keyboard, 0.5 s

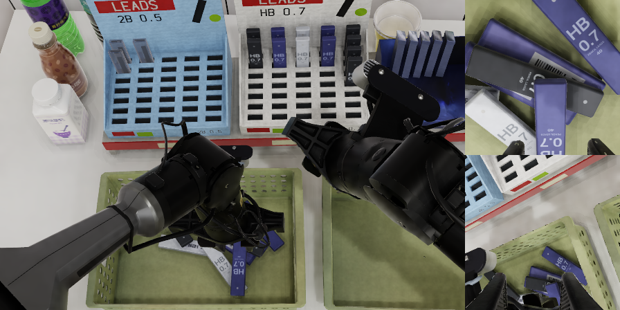R 43 612 305, -25 82 52, 81 47 -35, 25. L -78 807 277, 6 100 -3, 100 -6 -6, 30. Camera 879, -9 89 45, 99 10 0

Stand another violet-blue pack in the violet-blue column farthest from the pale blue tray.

R> x1 L> a1 f19 w8 x1
